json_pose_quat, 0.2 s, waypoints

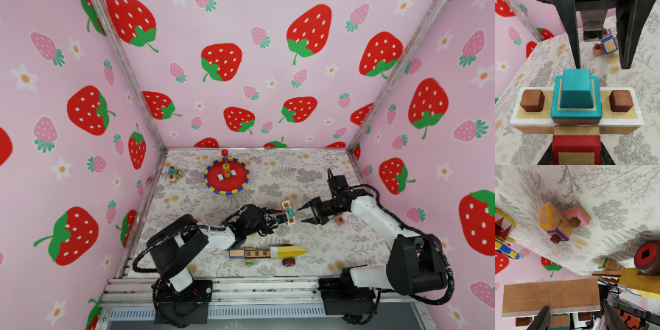R 243 -153 140, 7 73 -68, -87 -29 -40, 42. L 250 -64 128, 45 -82 -34, -84 -27 -47, 31. Camera -114 86 904, 63 -2 -78, -2 -100 2
{"right": {"position": [0.243, -0.153, 0.140], "rotation": [0.361, -0.785, 0.472, 0.173], "gripper": 0.042}, "left": {"position": [0.250, -0.064, 0.128], "rotation": [0.156, 0.575, -0.584, 0.552], "gripper": 0.031}}

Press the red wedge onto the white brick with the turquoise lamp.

{"right": {"position": [0.246, -0.142, 0.160], "rotation": [0.409, -0.772, 0.450, 0.184], "gripper": 0.044}, "left": {"position": [0.247, -0.061, 0.120], "rotation": [0.153, 0.581, -0.590, 0.538], "gripper": 0.000}}
